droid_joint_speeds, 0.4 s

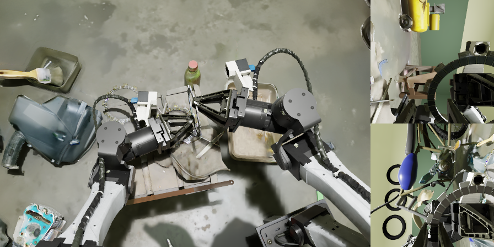R joints 5 73 37 37 -51 93, 341 -95 536, 55 84 1, -2 3 -100, 15. L joints -27 109 54 47 60 -83, 336 -74 436, 4 -100 -7, 1 -7 100, 41. Camera 160 10 1094, 26 -11 -96, -37 -93 1

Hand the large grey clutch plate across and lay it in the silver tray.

[-0.28, -0.23, -0.14, -0.29, -0.14, -0.12, 1.00, 0.15, -0.10, -0.05, -0.19, 0.11, 0.15, 0.55]
